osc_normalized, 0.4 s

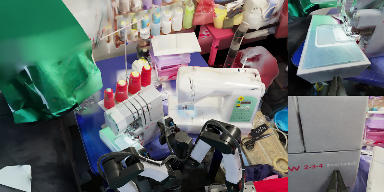R 334 57 129, 90 42 -7, 43 -90 1, 0. L 172 174 96, 84 39 -39, 41 -91 -3, 0. Camera -479 225 1338, 63 -7 -77, -11 -99 0

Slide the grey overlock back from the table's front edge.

[0.063, 0.050, 0.087, 0.054, -0.048, 0.021, 1.00, 0.061, 0.041, 0.068, 0.180, -0.062, -0.063, 1.00]
